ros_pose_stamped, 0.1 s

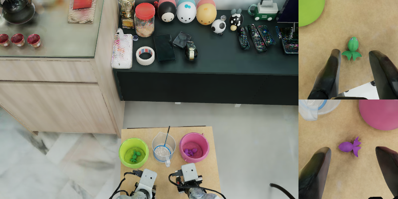R 277 -97 230, 66 12 -74, 17 -98 0, 52. L 252 46 227, 51 -23 -83, -42 -91 0, 34. Camera 59 32 1295, 46 -1 -89, -5 -100 -2
right_pose: {position: {x: 0.2768, y: -0.0973, z: 0.2298}, orientation: {x: -0.930, y: -0.081, z: -0.358, w: 0.031}}
right_gripper: {position: 0.0516}
left_pose: {position: {x: 0.2520, y: 0.0455, z: 0.2269}, orientation: {x: 0.935, y: -0.204, z: 0.284, w: 0.061}}
left_gripper: {position: 0.0337}

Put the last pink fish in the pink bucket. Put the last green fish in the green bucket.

right_pose: {position: {x: 0.2708, y: -0.0974, z: 0.2242}, orientation: {x: -0.932, y: -0.080, z: -0.352, w: 0.033}}
right_gripper: {position: 0.0515}
left_pose: {position: {x: 0.2468, y: 0.0426, z: 0.2230}, orientation: {x: 0.934, y: -0.209, z: 0.283, w: 0.058}}
left_gripper: {position: 0.0343}
